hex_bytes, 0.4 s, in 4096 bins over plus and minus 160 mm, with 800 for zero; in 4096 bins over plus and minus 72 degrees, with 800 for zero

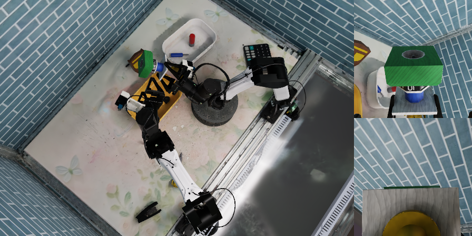R -49 1154 510, -83 -26 50, -42 88 -24, 69. L -102 1103 422, -9 20 98, 41 -88 22, 91. Camera 1417, 0 96 27, 100 0 0

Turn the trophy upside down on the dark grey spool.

800800800800800800B3481380A9A9800800800046
